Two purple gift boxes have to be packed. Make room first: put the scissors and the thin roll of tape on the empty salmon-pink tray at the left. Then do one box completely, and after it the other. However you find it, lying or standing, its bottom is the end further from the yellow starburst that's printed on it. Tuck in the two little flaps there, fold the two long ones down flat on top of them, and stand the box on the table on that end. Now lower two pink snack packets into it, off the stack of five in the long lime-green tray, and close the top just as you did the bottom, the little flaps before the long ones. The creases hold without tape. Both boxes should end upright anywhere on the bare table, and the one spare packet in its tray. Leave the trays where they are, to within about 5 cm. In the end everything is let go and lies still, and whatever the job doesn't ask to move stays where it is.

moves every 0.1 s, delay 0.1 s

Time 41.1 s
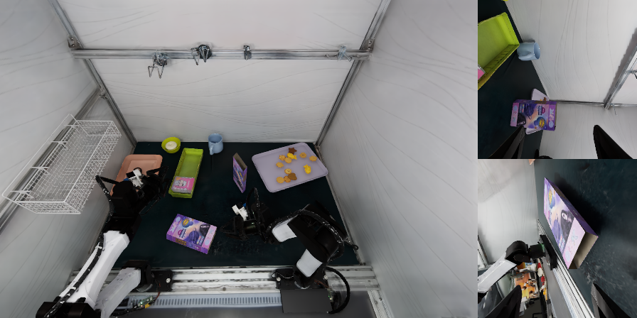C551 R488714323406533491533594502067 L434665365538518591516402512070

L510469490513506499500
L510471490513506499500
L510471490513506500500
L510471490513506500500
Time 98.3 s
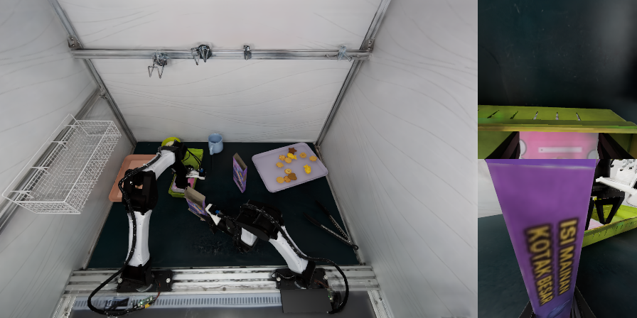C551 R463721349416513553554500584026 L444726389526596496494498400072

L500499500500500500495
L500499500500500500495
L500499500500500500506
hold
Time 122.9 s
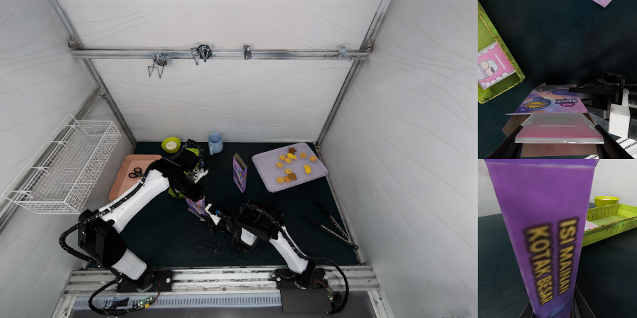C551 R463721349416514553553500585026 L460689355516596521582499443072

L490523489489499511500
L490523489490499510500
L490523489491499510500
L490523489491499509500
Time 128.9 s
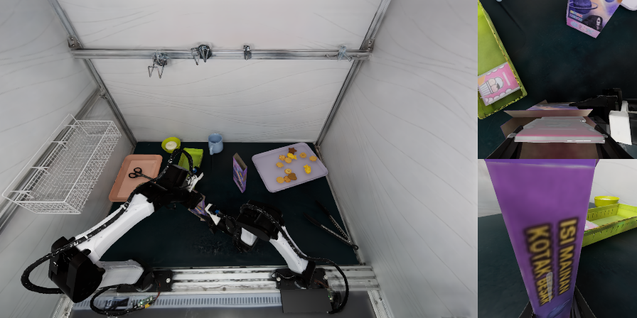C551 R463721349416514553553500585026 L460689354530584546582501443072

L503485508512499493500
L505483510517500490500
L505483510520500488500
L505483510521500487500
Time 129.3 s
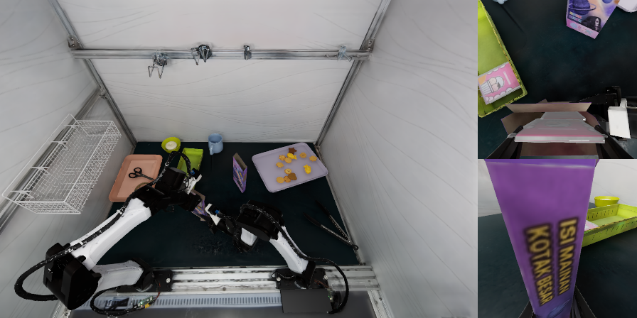C551 R463721349416514553553500585026 L459689352532581549582501444072

L505485511517500489500
L504487511513499491500
L504489511510499493500
L503491509509499494500
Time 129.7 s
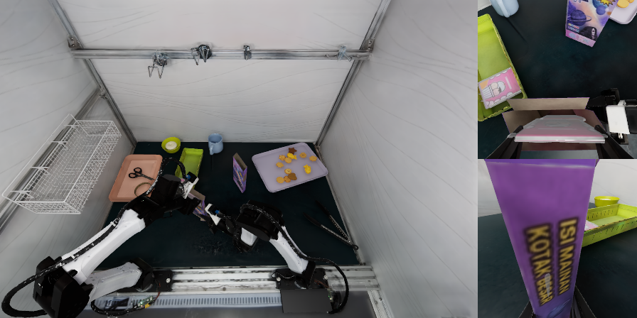C551 R463721349416514553553500585026 L458689351537574556583502444072

L503491509508499495500
L503491510507500495500
L504491510507500496500
L504491510507499496500
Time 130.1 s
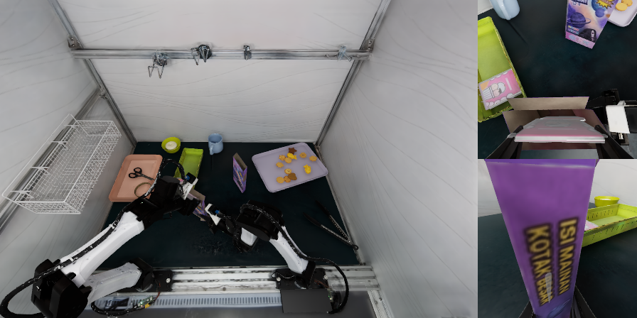C551 R463721349416514553553500585026 L458689351538573557583502444072

L504491510507499496500
L504491510507499496500
L504491510506500496500
L503491509506499497500
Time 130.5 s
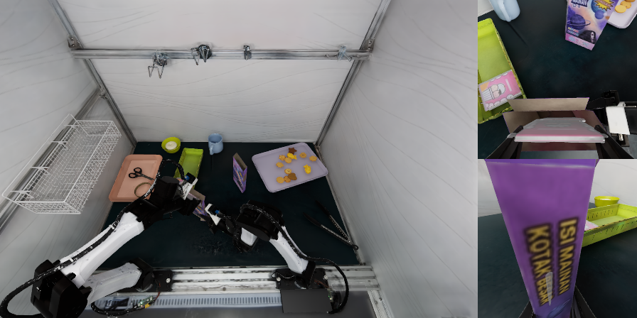C551 R463721349416514553553500585026 L458689351539571558583502444072

L503491508505499497500
L502491507504499498500
L502491506504500498500
L502491506503500498500
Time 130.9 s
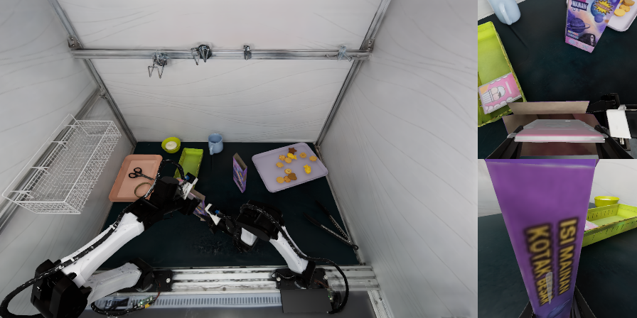C551 R463721349416514553553500585026 L459689352539570559583502444072

L502492505503500498500
L501493504
L501494503
L501495502
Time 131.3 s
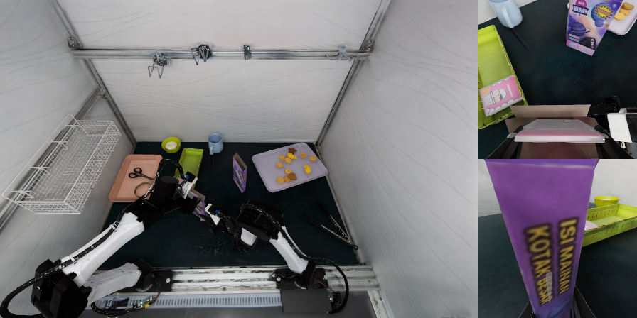C551 R463721349416514553553500585026 L459688353540569561583502444072

L501496501
L502496500
L502496500
L501496500
L501497500
L501497500
L501497500
L501498500
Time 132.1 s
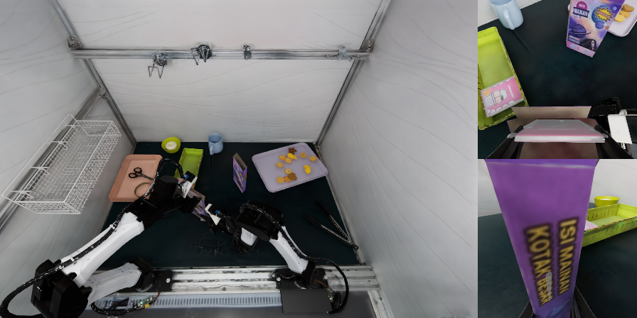C551 R463721349416514553553500585026 L459688353540568561583502444072

L501498500
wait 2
L501502501
L501506501500500501500
L500511501499500501500
L500515500497500502500
L498521497494500505500
L496526495491499507500
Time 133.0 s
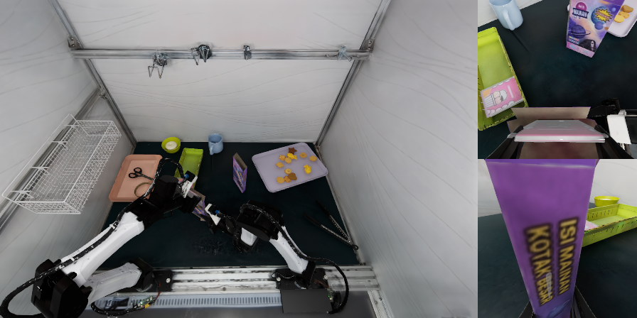C551 R463721349416514553553500585026 L459688353540569561583501444072

L495523494491499506500
L493522490487499510500
L491519488483499512500
L492517489484499511500
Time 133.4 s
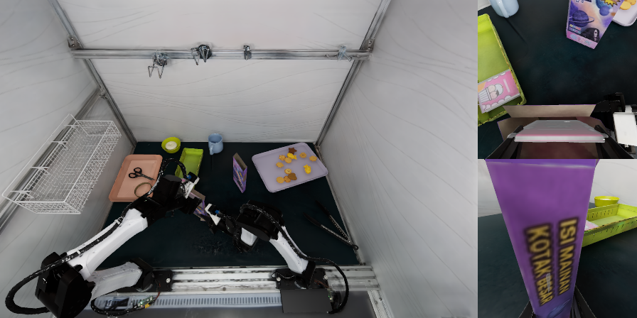C551 R463721349416514553553500585026 L459692353537574556583501444072

L491518489483499513500
L491519488481499515500
L492517490483499513500
L492516490487499511500
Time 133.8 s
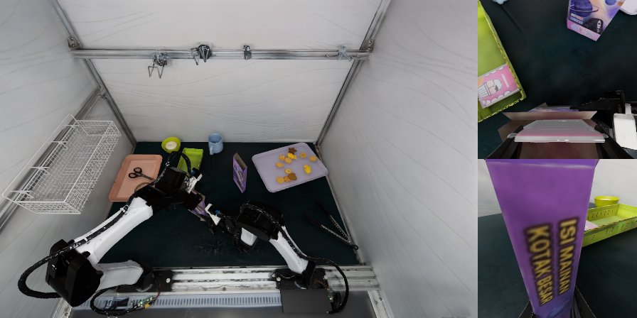C551 R463721349416514553553500585026 L460691355532582547583500444072

L492515490491499509500
L493513491492499508500
L493514491493499507500
L493514490493499507500
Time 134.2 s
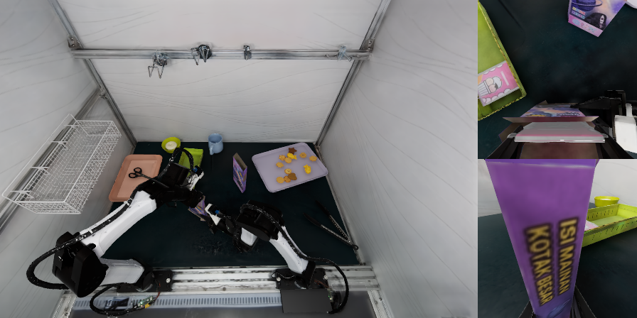C551 R463721349416514553553500585026 L460691355530585544583500444072

L493514490494499506500
L493514490494499506500
L493514490494500506500
L493514490494500507500
L493513490494500506500
L493512490495499505500
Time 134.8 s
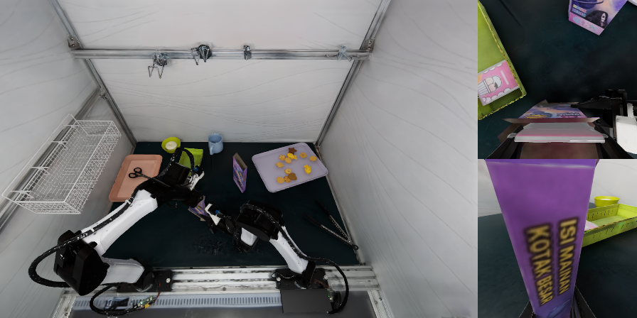C551 R463721349416514553553500585026 L460692356528586543583500444072

L494510491496499504500
L495508492496500503500
L495507493497500503500
L496506494497500502500
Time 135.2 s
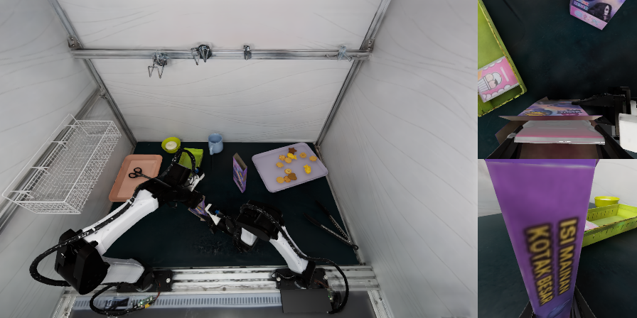C551 R463721349416514553553499585026 L459693355526587541583501444072

L497506496
L497505496
L497505496
L498504497
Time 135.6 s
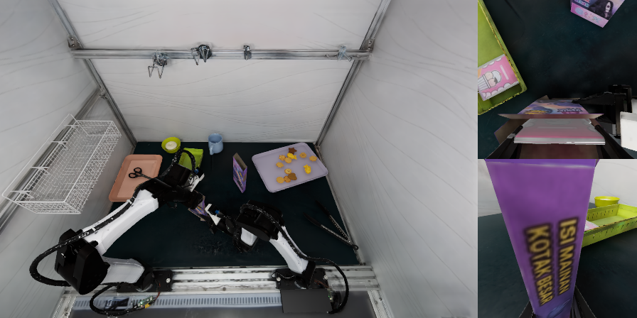C551 R463721349416514553553499585026 L459694354525588541583502444072

L499502498
hold
L501499502
L502498502
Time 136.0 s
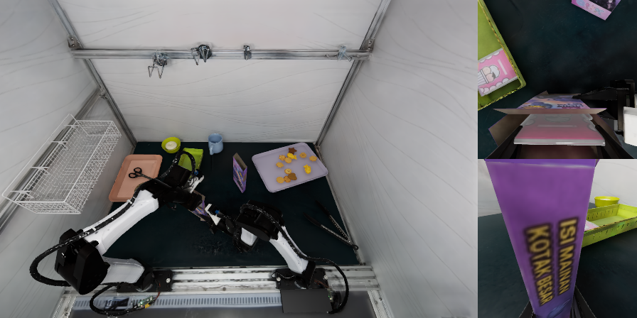C551 R463721349416514553553499585026 L458695353524589538583502444072

L502498503
L503498503
L503497504
L502498503
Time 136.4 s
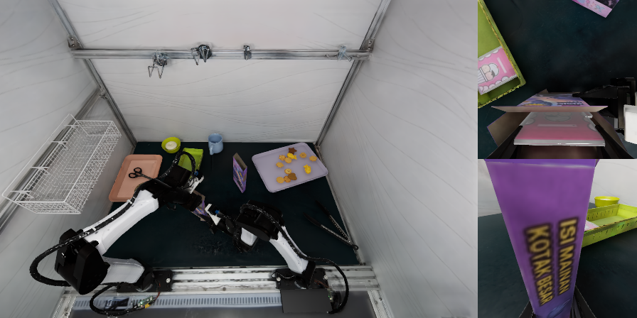C551 R463721349416514553553499585026 L458695352524590538583502444072

L502498503
L499500499498500501500
L497503495493500504500
L495504492488500508500
L493503489483500511500
L491502487480499513500
L490501485478499515500
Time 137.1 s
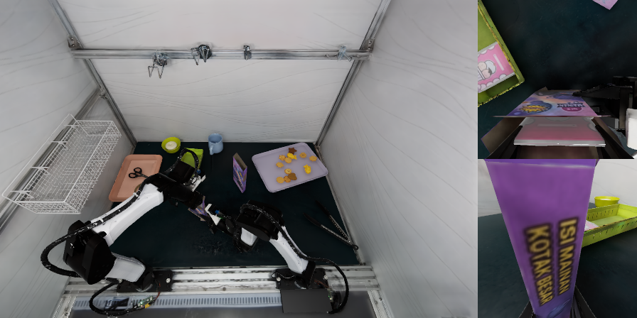C551 R463721349416514553553499585026 L458696353519594530583501444072

L491501486479499515500
L491501487481500514500
L492504488485500511500
L494507491488500509500
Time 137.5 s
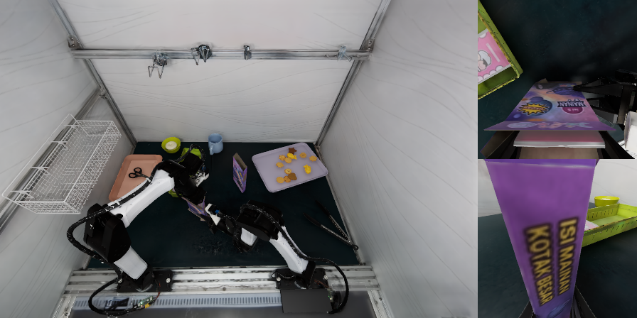C551 R463721349416514553553500585026 L459696354510598516583500445072

L495509493491500507500
L496510494493500506500
L498507496495500505500
L497509496496501504500
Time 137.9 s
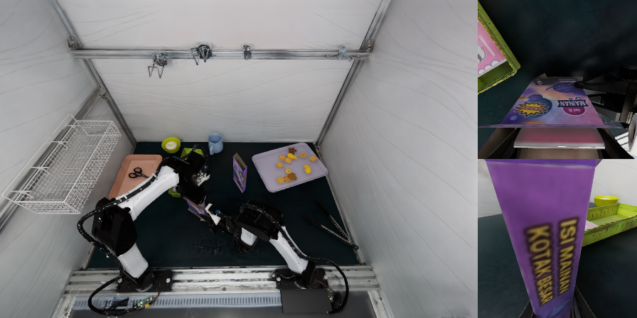C551 R463721349416514553554501584026 L458698354506599509584500445072

L497511495496501504500
L497513495497501504500
L497511496498500503500
L498509497498500503500
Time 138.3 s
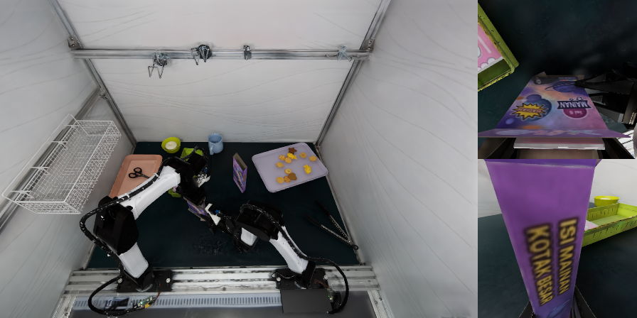C551 R463721349416514553553500584026 L458700353504600506584500445072

L498507497498500502500
L498506498
L498506498
L498506498
L498506498
L498506498
L498506498
L498506498
L498506498
L498506498
L498506498
L498506498
L498505498498500502514
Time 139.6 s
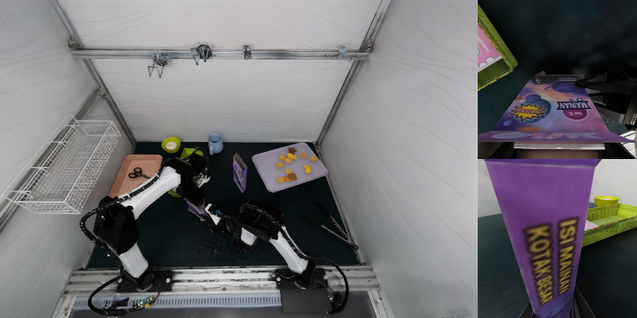C551 R463721349416514553553500585026 L458701353504600506584500445072

L498504498498500502506
L498504498498501502505
L498504499
L498504499
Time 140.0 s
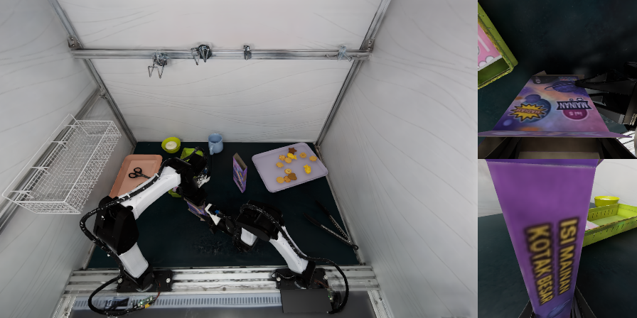C551 R463721349416514553553500585027 L458701353504600506584500446074

L498504499
L498504499
L498504499
L498504499
L498504499
L498504499
L498504499
L498504499
L498504499
L498504499
L497498496497501503500
L495492493496501504500
L496484494497501503500
L496476495
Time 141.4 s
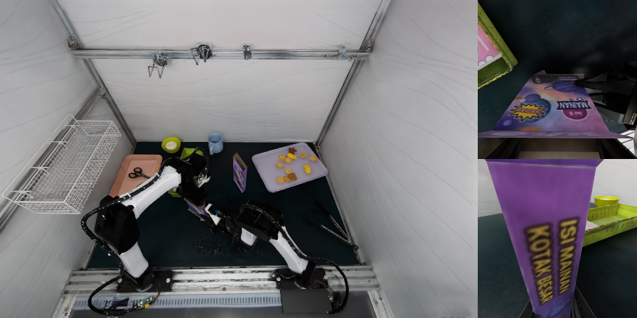C551 R463721349416514553553500585027 L458701353503600505584500446074

L498465496503502499500
L499455498508502496500
L500450500511502494500
R501502500 L501445502514502493500
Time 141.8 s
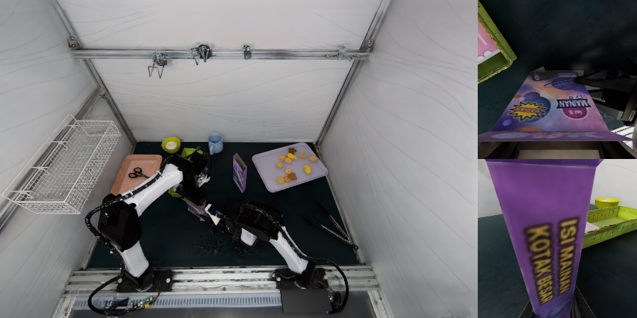C551 R463720349416513553553499585027 L458700352501600501584500446074

R501503500 L501447503513480491506
L501454505511457489500
L502469505506437488500
L503479505503427487500
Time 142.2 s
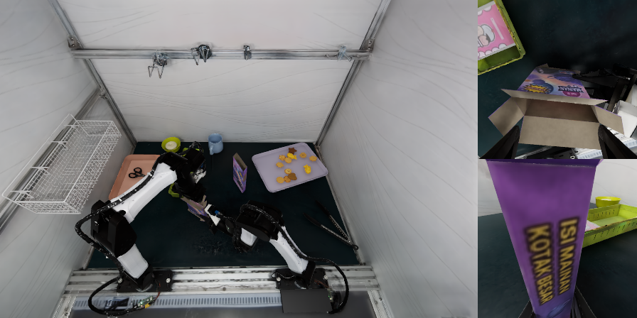C551 R463721349416514552553499585027 L457691351503600507593499463080

L504480506503421487506
L504480507503419487506
L504480507503417486506
L504480507503417486500
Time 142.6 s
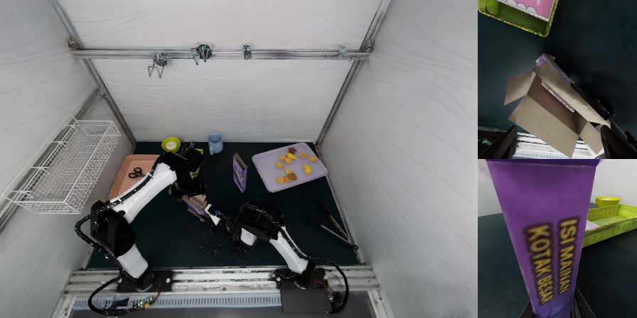C551 R463721349416514552553499585027 L457691351503600507594495534086

L507480503504439489500
L510480500506461491500
L514481496507480493500
L514481494507489494500
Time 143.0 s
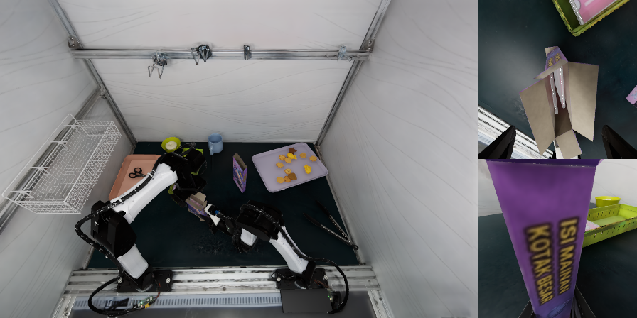C551 R463721349416514552553499585027 L458691351502600507563493577088

L512481494508493495500
L510480497508495495500
L507481499508496495500
L507481500508496495500
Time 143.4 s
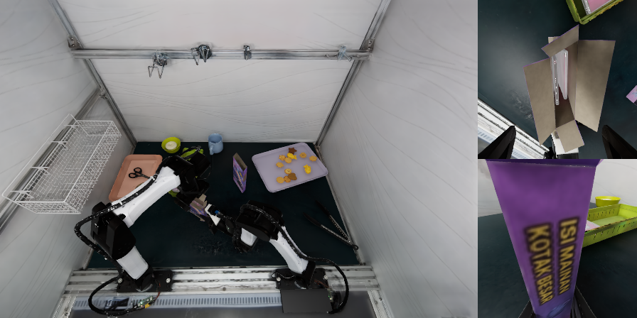C551 R463721349416514552553500585027 L461691347502600506558493581088

L507482499508497495500
L508481499508498495500
L508481500508498495500
L506480502508498495500
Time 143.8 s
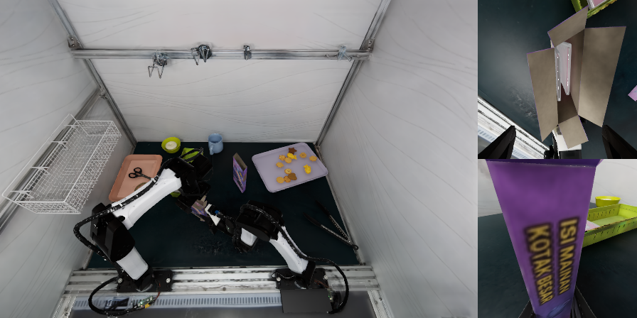C551 R463721349416514552553500585027 L463691345502600506557493582088

L504481504508497495500
L503481505508498495500
L503481505508498495500
L503481505508498495500
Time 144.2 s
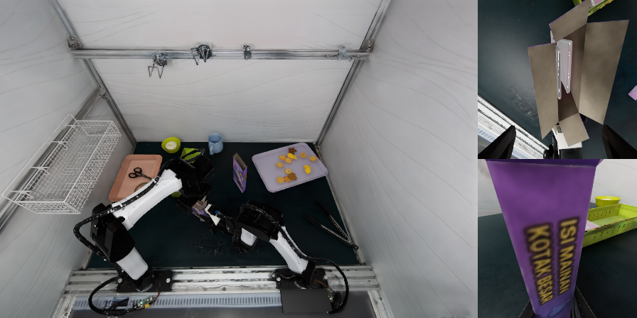C551 R463721349416514552553500585027 L463691344502600507557493582088

L503481505507498495500
L503483504507499495500
L503488504505499497500
L503493504503500498500
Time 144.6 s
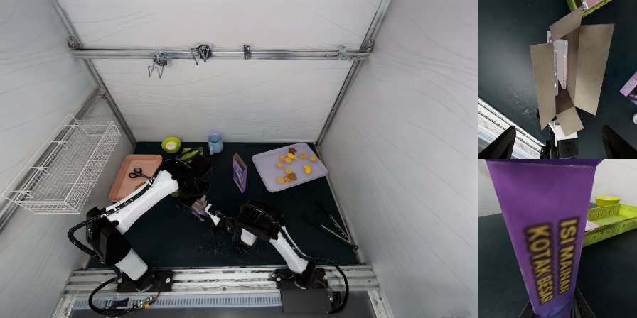C551 R463721349416514552553500585027 L463688345505599512556488582088

L503497504
L501499503
L501500501
L500502500
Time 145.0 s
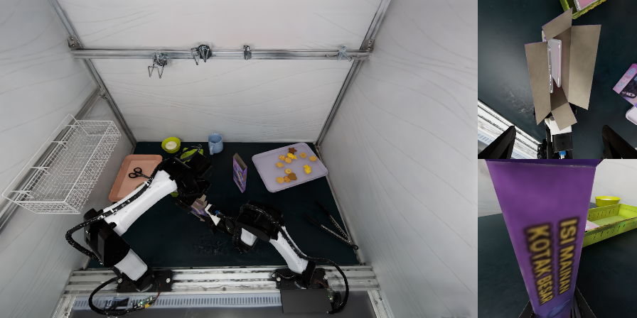C551 R463721349416514552553500585027 L464686346507599514555485582088

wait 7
L510507491500499500500
L521512481501499499500
L528517473502498498500
L519521480502497498500
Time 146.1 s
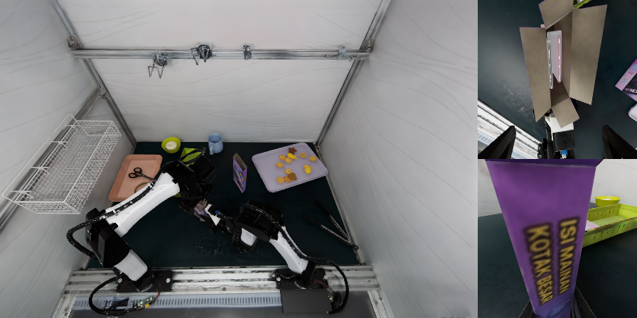C551 R463721349416514552553500585027 L468689342506599513557485581088

L507520491503495497500
L498517499502495498500
L495515500502496499500
L489507499501497499500
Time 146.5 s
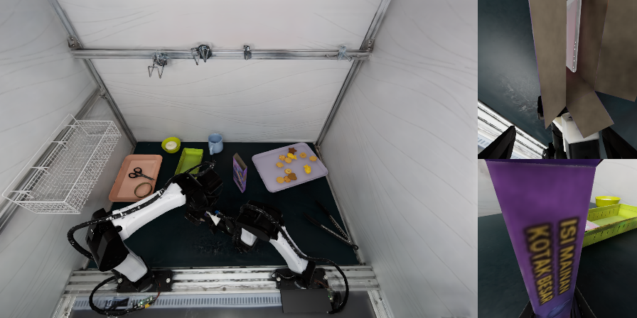C551 R463721349416514552553500585027 L472697337506599512557487581088

L481501498501498500500
L476494497
L473491493
L471494494
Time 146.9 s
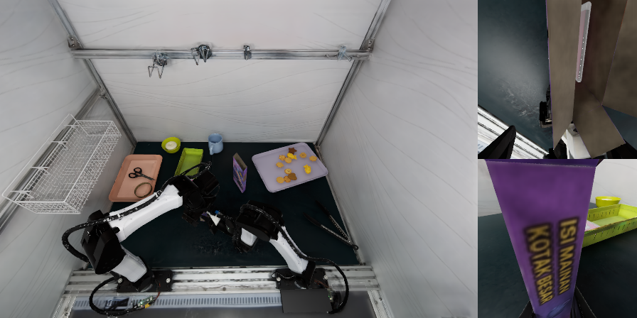C551 R463721349416514552553499585027 L468698338507599514554484582088

L470498496499500501500
L473501499
L478503501
L485506500500502500500
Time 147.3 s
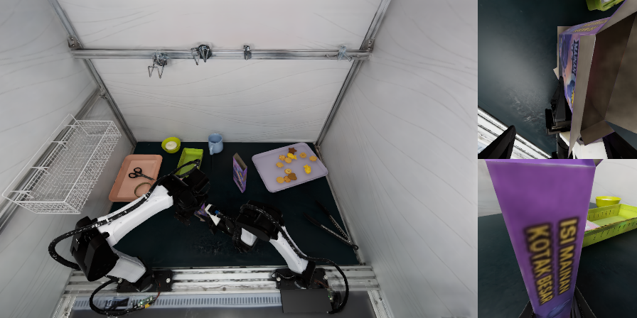C551 R463721349416514552553500585027 L461697339507599515553484583088

L490509500
L493513496499502499500
L494514496499501499500
L495511495
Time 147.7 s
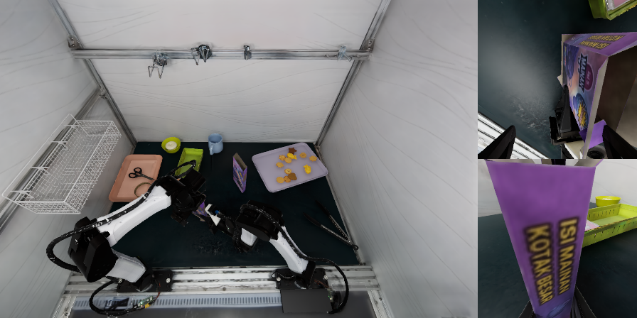C551 R463721349416514552553500585027 L458700339506599515554484582088

L496510495
L490495491494500503500
L484480488491500504500
L471468500492500503500
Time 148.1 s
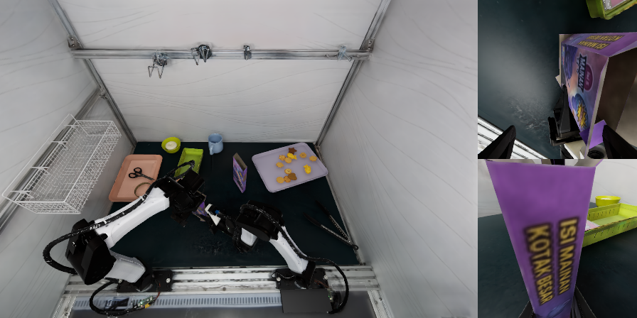C551 R463721349416514552553500585027 L457699339507599516554483582088

L462461513495500500500
L457474518497501499500
L459488515497504500500
L466498512497506500500
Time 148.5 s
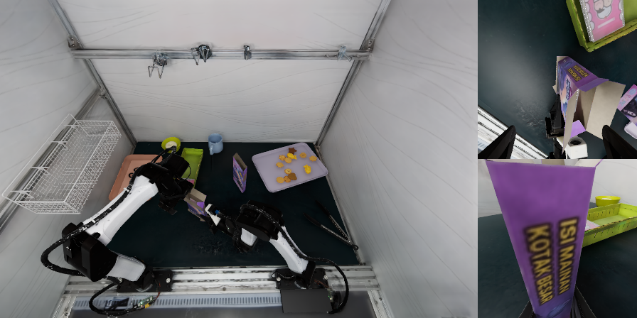C551 R463721349416514552553500585027 L446688346506598516550483585088

L472505513499506499500
L475508516502506499500
L485519510502505499500
L494530504500504499500
